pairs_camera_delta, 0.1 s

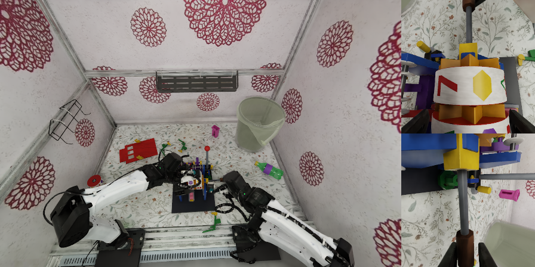R 121 225 770, -23 -7 97, -3 -100 -8, 24. L -46 236 768, 63 38 68, 5 85 -52, 86. Camera 884, 0 -65 -76

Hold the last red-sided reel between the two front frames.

R: position x=+1 y=+0 z=+1 rotation rx=+0.1 ry=+0.3 rz=+0.2 grip=-5 | L: rotation rx=+0.1 ry=+0.1 rz=-0.1 grip=+1
